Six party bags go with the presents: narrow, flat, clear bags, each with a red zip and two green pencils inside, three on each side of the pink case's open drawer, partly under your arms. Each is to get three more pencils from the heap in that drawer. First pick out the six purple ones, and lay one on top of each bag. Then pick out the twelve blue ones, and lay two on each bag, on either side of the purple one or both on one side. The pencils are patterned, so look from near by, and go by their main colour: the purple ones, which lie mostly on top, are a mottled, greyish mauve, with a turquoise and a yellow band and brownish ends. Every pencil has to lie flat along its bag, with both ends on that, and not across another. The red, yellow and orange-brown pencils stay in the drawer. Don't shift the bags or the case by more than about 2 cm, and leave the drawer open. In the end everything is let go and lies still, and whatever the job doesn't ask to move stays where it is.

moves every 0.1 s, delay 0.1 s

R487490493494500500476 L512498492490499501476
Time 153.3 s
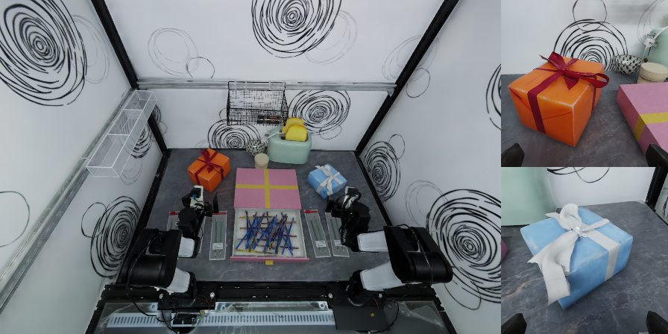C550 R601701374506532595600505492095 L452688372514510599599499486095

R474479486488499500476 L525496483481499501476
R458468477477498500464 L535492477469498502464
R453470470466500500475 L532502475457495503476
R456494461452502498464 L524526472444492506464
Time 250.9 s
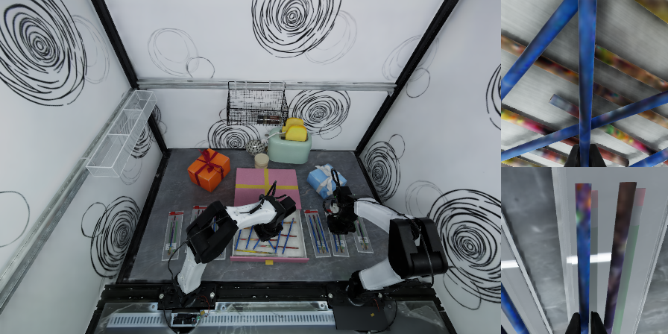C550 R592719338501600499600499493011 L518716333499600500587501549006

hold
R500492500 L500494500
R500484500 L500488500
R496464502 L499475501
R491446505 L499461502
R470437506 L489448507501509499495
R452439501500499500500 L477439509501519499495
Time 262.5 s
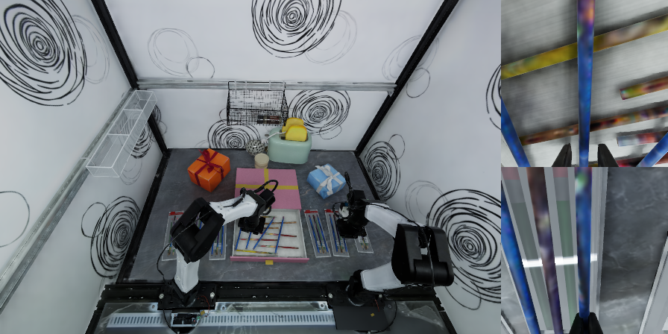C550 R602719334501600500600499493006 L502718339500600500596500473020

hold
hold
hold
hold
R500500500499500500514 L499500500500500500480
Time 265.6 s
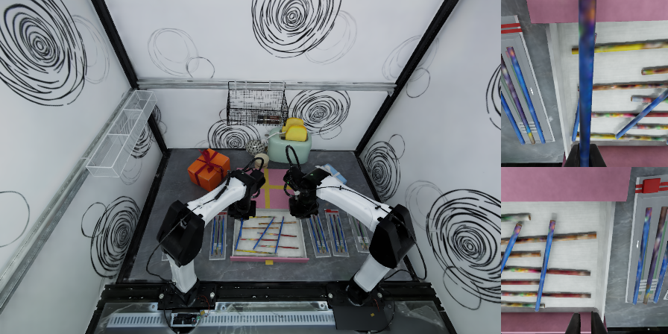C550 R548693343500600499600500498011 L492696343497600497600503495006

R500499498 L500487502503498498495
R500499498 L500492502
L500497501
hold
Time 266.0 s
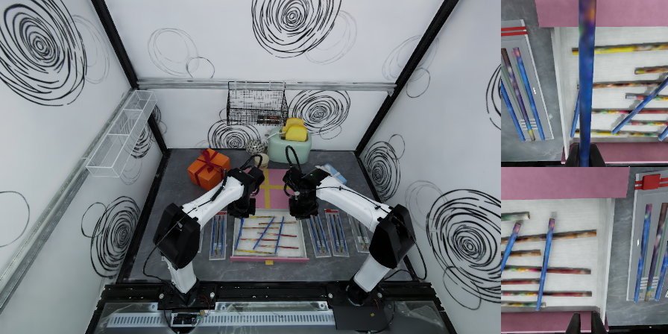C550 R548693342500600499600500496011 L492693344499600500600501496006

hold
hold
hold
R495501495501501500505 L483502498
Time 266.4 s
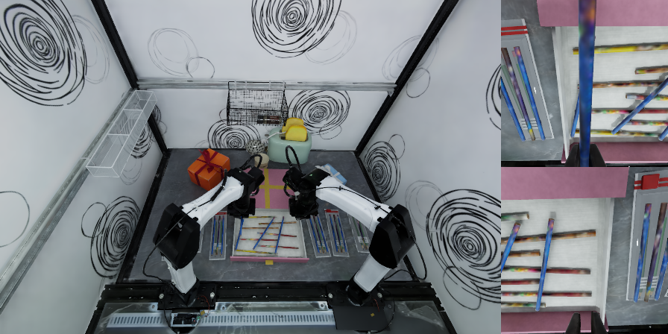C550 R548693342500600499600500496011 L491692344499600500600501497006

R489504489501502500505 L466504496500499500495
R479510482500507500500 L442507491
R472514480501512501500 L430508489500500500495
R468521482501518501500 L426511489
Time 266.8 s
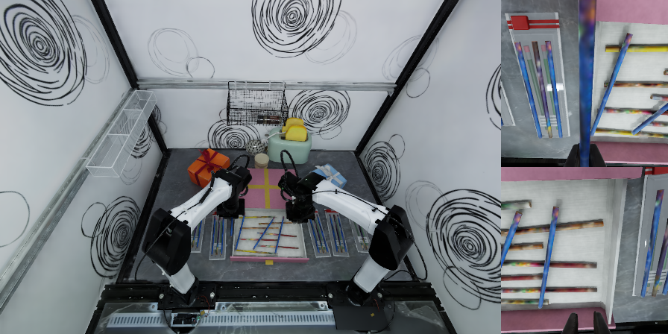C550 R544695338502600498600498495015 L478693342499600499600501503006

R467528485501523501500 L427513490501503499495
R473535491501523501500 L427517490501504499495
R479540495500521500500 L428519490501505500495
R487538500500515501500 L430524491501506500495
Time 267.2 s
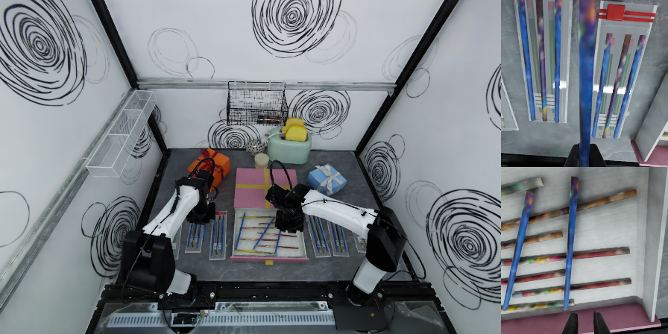C550 R535702332502600499598498478015 L451696338500600499599501511006

R490534504501510501500 L431528492501506500495
R492529505501505501500 L440535494501506500495
R492526505501503501500 L448539497502507500495
R494522504 L469541501501508500495
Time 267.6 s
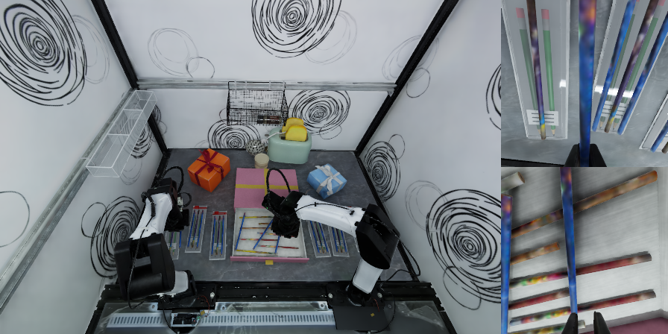C550 R533710331501600499595498469015 L428703334500600499598500517006

R496520504 L483541504501509500495
R497518503 L494534506502508500495
R497517502 L498529506502506500495
R498516502 L499522505502504500495
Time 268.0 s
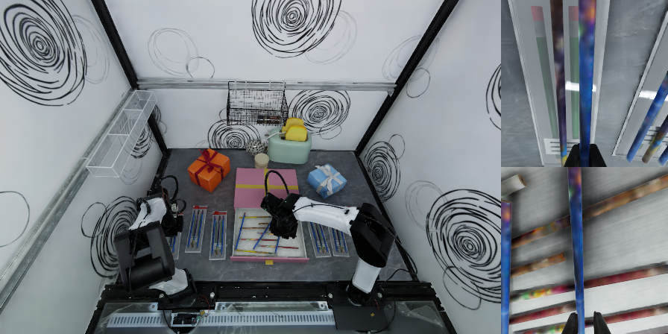C550 R532714332500600500595500468015 L422713334499600498599501513006

R498515502 L500519503501503499495
R499513501 L501515501501503499495
R500511500 L502512500
R501510500 L503510499
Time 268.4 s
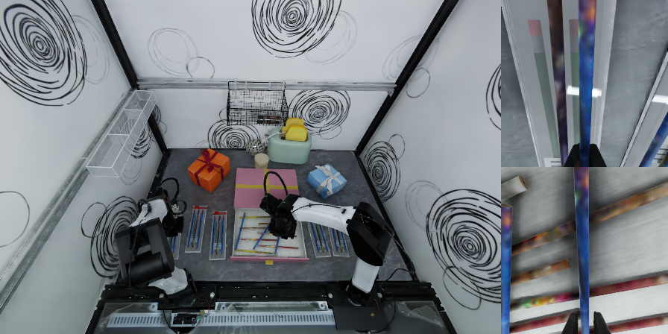C550 R531716333500600501595500468015 L421716335498600501599502512006

R501510499 L503509498
R501508499 L504509497498502498495
R501505500 L504509497498502498495
L504508497
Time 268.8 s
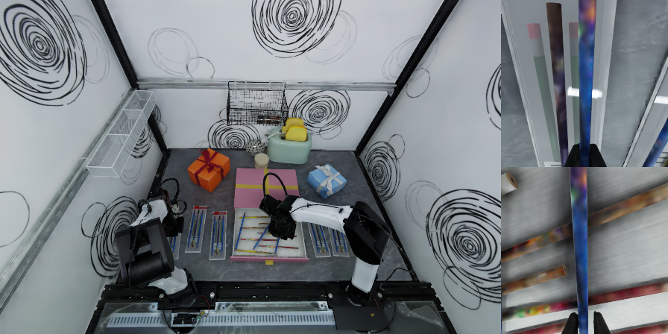C550 R531718333501600500595499468015 L421717335498600501599502511006

L503505499
L502502500
L501501501
hold
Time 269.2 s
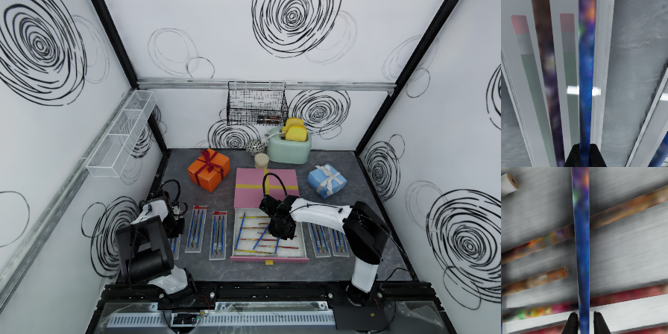C550 R531718333501600500595499468015 L421719335499600500600501510006

hold
hold
hold
R501500500499500500485 L500500499500500500514
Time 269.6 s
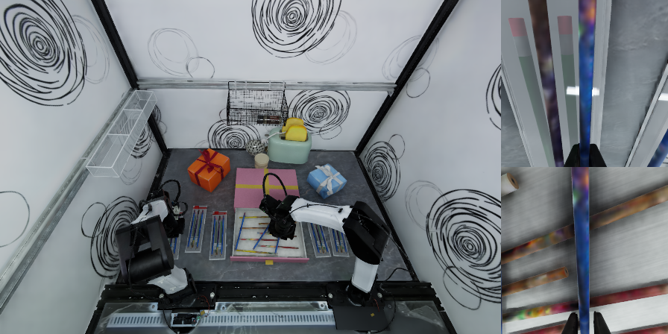C550 R531718333501600500595499468015 L421719335500600500600500509006

R501500500500500500485 L500500500500500500505
R500500499500500500495
R500500499500500500495
R500500500500500500495
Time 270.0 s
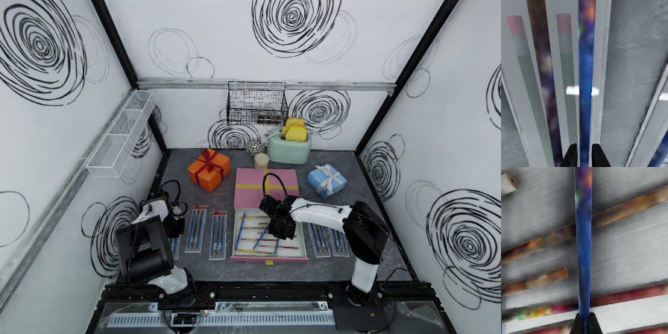C550 R531718333501600500595499468006 L421719335500600500600500509011

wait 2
R501497500 L500492500
R501493500 L500484500
R500488500 L506467501
R500482499 L511449504
R500473500 L531441507502501501500
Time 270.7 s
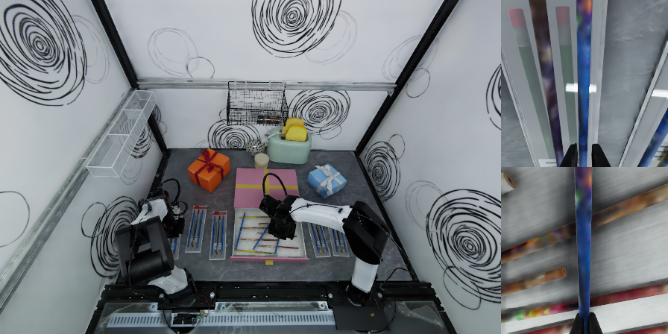C550 R532718333502600499595498468006 L422715334500600499600500509011

R498464503 L551444505500502500500
R501453505501497503495 L568457500497502499500
R505446506502495503495 L572467498496500499500
R514444509502489503495 L573475499497497500500
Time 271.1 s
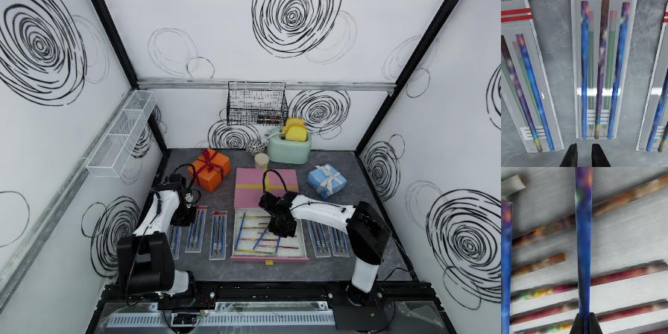C550 R532711333503600498595497469006 L439700340499600502600501498011

R522447511501484502495 L573479502498496500500
R529457513500481501495 L573485505498494500500
R532465514500479501495 L573489507498493501500
R530473512501481501495 L571492508499493501500
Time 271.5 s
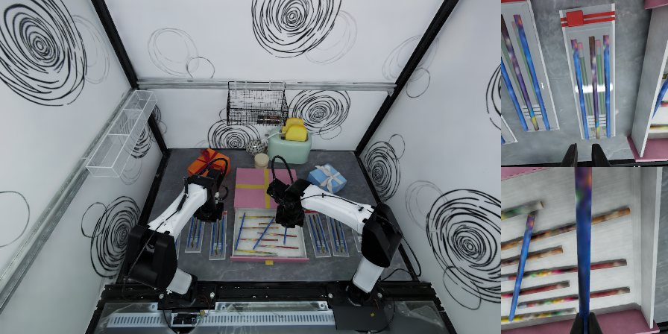C550 R538700337502600499598498479006 L465695341500600500600500492011

R525477511501484502495 L568492509500493501500
R518481510502487503495 L553494507500492501500
R514483509503490503495 L540494505500492501500
R508485506503492503495 L519495502500493501500
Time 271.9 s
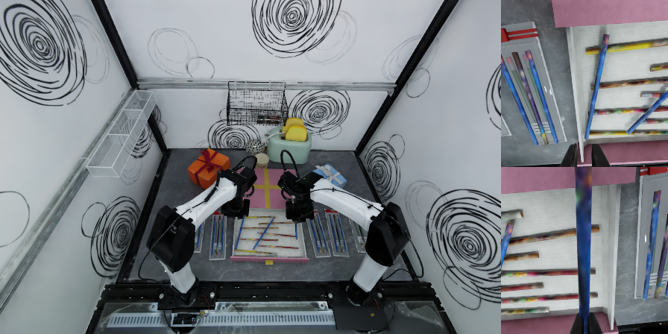C550 R547697341503600497600496491006 L488694344501600500600499491011

R503485503503494503495 L506495501500494501500
R501486501503496503495 L499495499500496502500
R500486501503498503495 L499495499500497502500
R500487502503498503495 L499495500
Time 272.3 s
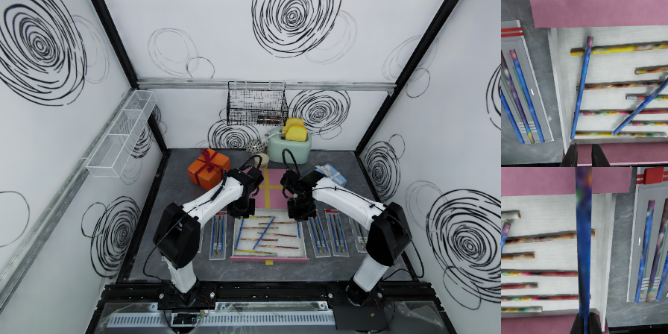C550 R548697342503600497600497496006 L491694344501600499600499495011

R500487502503499503495 L499496501
R499488502503499503495 L499497501
R499491502 L498499501
R498495502 L498500501
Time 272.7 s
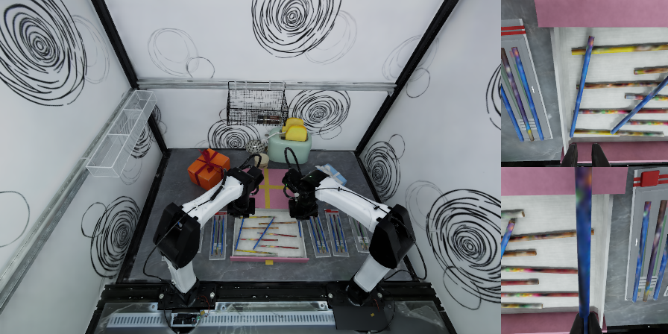C550 R549694342502600499600498497006 L491693344500600499600500497011

R498498501
hold
hold
hold
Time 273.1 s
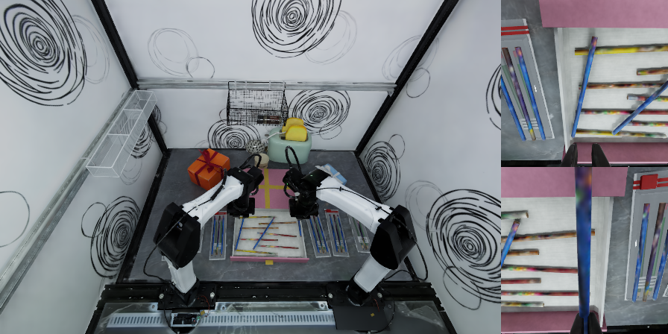C550 R548693342501600500600499497006 L491693344499600499600501498011

hold
R516502500 L499506500501503499505
R533503500 L497513500500506499505
R558506498 L498524502500511499500
R572510496 L499531504501515499500
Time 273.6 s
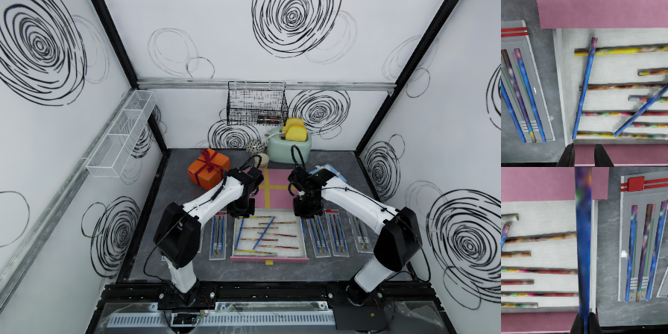C550 R555693343500600500600500495006 L491695344499600499600501495015

R577513496499498499495 L501535506501515499500
R576516497499496500495 L501536507501514499500
R574519498500494500495 L502533507502510498500
R574521498500493500495 L501529507502506498500
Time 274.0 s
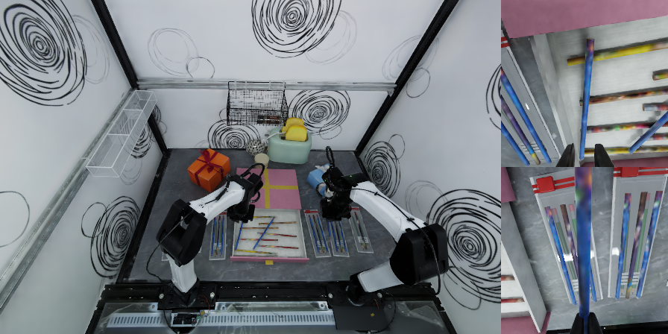C550 R582695341501600499599499488006 L491704344498600498598502483015

R573525498500492500495 L502524507502503498500
R573528499500492500495 L502522506502502498500
R563535500501491500495 L502519505
R554541501500491500495 L500517503
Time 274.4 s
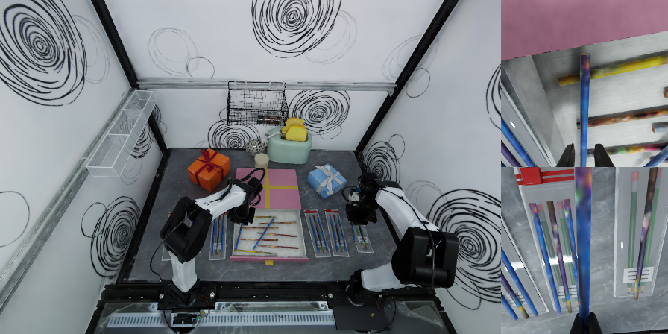C550 R608700340500600500599500485006 L491711345499600499598501480015

R533545501499491500495 L500515503
R519544503499492500495 L500514502
R507537503500494500495 L499513501
R503532503500496500495 L499512501
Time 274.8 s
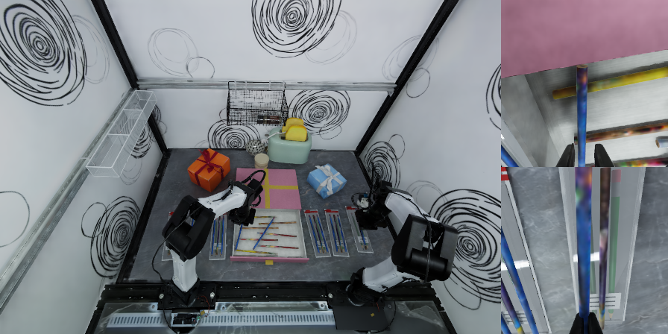C550 R619711339500600500600500490006 L492714346499600500598501479015

R501526501 L498511500
R500523499 L498510500
R500518497 L498509499
R499515496 L498507499
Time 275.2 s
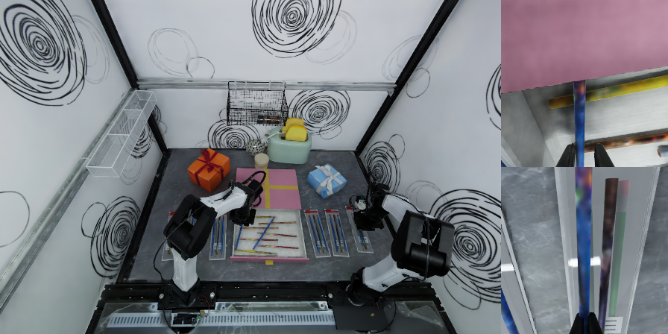C550 R620715341501600502600499493006 L492716347500600500598500479015

R499513495497499501495 L497506498
R498513494496500502495 L497506498
R498513493496500502495 L497506498
R498513493496500502495 L497505498
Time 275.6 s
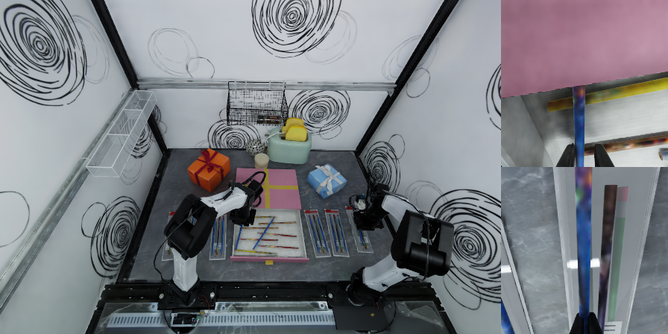C550 R620716341501600502600499493006 L492717347500600500598500479015

R498510494497500501495 L499503500
R498506497 L500501500
R499502499
hold
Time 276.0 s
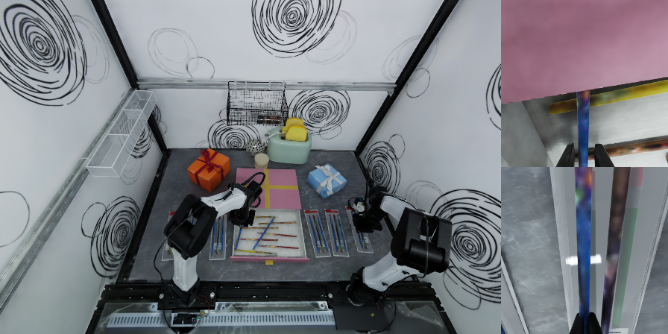C550 R619719340500600500600500493006 L492718347500600500598500479015

hold
hold
R499500500500500500514 L500500499500500500485
R499500500500500500506 L500500499500500500485
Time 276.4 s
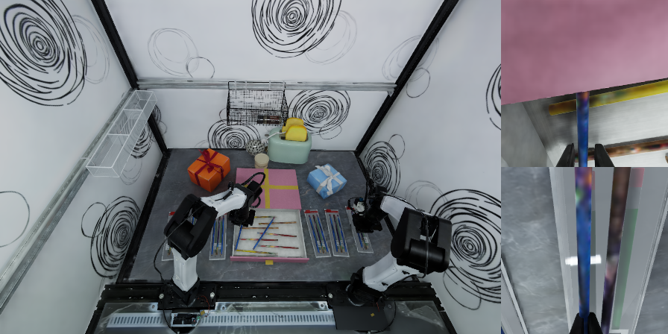C550 R619719340500600500600500493006 L492718347500600500598500478011

L500500499500500500494
L500500499500500500494
L500500499500500500494
hold
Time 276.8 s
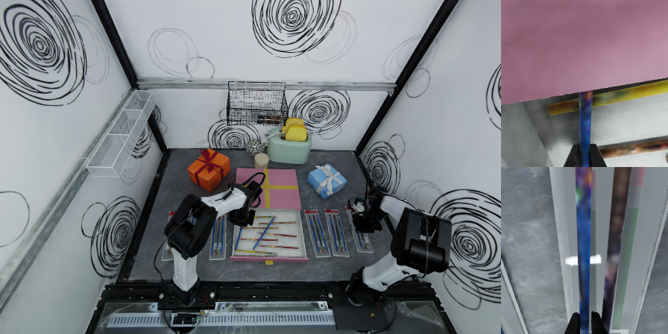C550 R619719340500600500600500493011 L492718347500600500598500478007

hold
R500492500 L500497499
R500485500 L500495499
R494467501 L500491499
R489449503 L500487499
R468440505 L500481499
R448442501501499500500 L500475500
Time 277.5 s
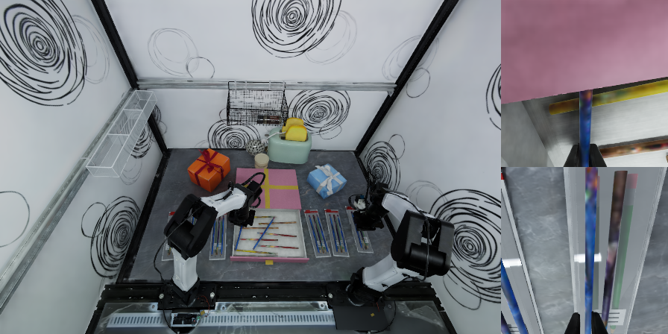C550 R617711341500600500600500494011 L491718346499600500598501478006

R430456495 L502467502
R426466491497503501500 L503460504
R425474492497505500500 L503454502502498498494
R426477495499507500500 L501451500502497498494
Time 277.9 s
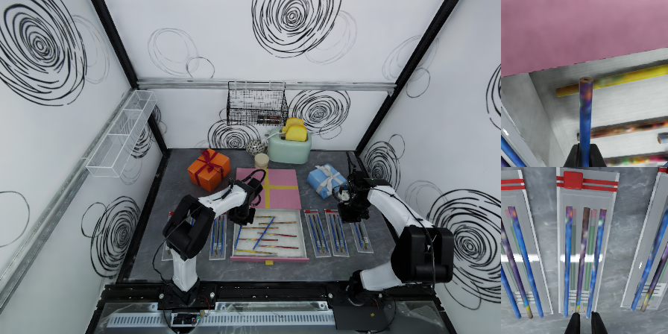C550 R595699342500600500600500502011 L491712346498600499598501478006

R426480499500508500500 L500454498501494499494
R426486501500509500500 L499457496501492500494
R428491501499510499500 L499464494500489500494
R430493501500509499500 L498468493500488500494
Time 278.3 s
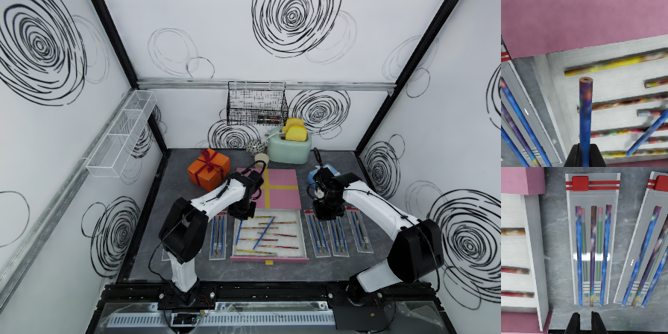C550 R569695342500600500600500505011 L492701347499600499599501483006

R445493502500509500500 L498472492501488499494
R458493502500509500500 L499474491501488499494
R478494501500508500500 L501478493502491498494
R491494501500506500500 L502482496502494498494
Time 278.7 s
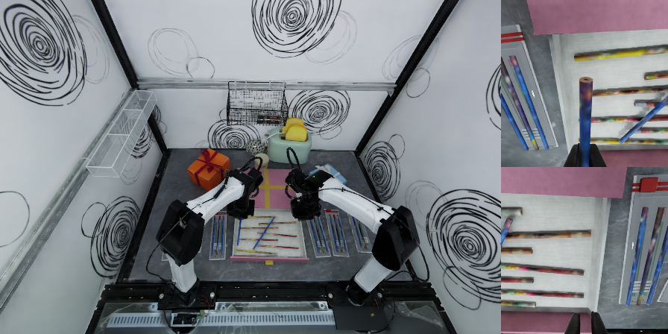C550 R550694342500600500600500501011 L490697345498600498600502493006

R498495500500504500500 L503485499503497498494
R499495500 L503486500503498498494
R498495501 L503486500503498498494
R498495501 L503486501503499498494
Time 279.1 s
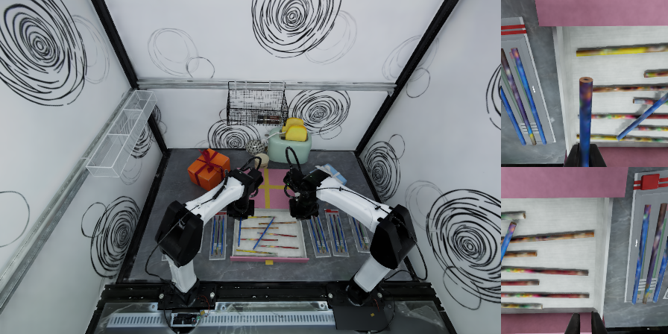C550 R549694342501600499600499497011 L490696344498600497600502496006

R498495501 L503487501503499498494
R499497500 L502491502
L500497500
hold
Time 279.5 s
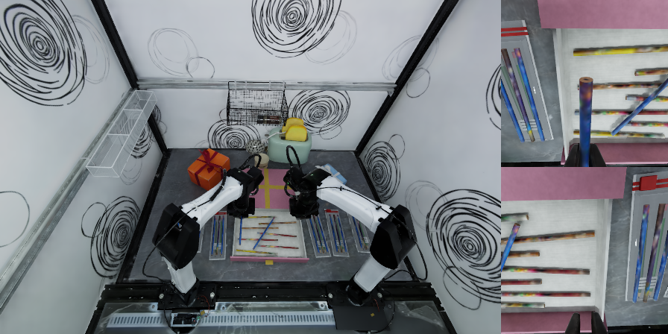C550 R549693342500600500600500496011 L491693344500600500600500498006

hold
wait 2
R491501498500501500505 L484502500
R482503495500503500505 L467503500
R469506491500507500500 L444506498499500501494
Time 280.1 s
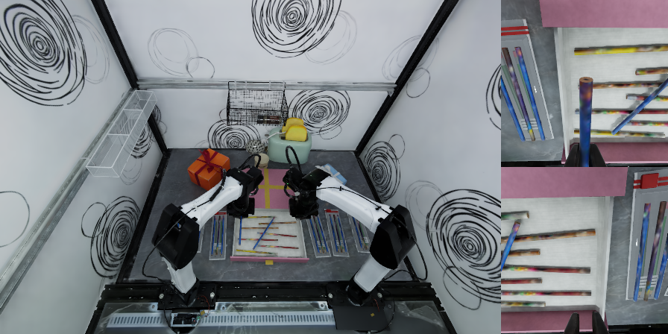C550 R547693342500600499600500496014 L490693344500600500600500498006

R461509490500512500500 L429507499500500500494
R455511490501519500500 L424509499
R452513491501524500500 L424511499501503500494
R453516492502530501500 L426513500501504500494
